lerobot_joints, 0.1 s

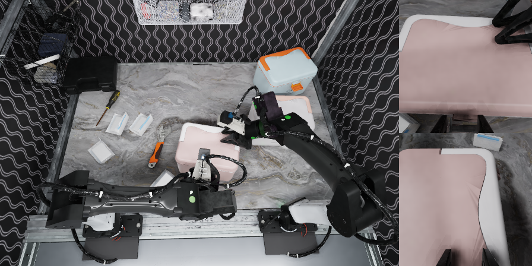R joints 22 78 56 -36 -39 -46, 262 -87 169, 14 74 -66, 98 -19 0, 31. L joints -87 90 65 -48 -51 -69, 147 -12 167, 78 -15 -60, -18 -98 2, 33. Camera -99 17 897, 46 -2 -89, -3 -100 1
{"right_j1.pos": 21.8, "right_j2.pos": 78.2, "right_j3.pos": 56.4, "right_j4.pos": -36.5, "right_j5.pos": -38.7, "right_j6.pos": -45.8, "right_grip.pos": 32, "left_j1.pos": -87.1, "left_j2.pos": 89.6, "left_j3.pos": 65.4, "left_j4.pos": -47.7, "left_j5.pos": -51.1, "left_j6.pos": -69.1, "left_grip.pos": 34}

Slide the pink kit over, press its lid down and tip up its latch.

{"right_j1.pos": 21.6, "right_j2.pos": 78.8, "right_j3.pos": 55.7, "right_j4.pos": -37.7, "right_j5.pos": -36.3, "right_j6.pos": -46.4, "right_grip.pos": 31, "left_j1.pos": -87.5, "left_j2.pos": 91.0, "left_j3.pos": 62.4, "left_j4.pos": -43.4, "left_j5.pos": -49.7, "left_j6.pos": -67.2, "left_grip.pos": 33}
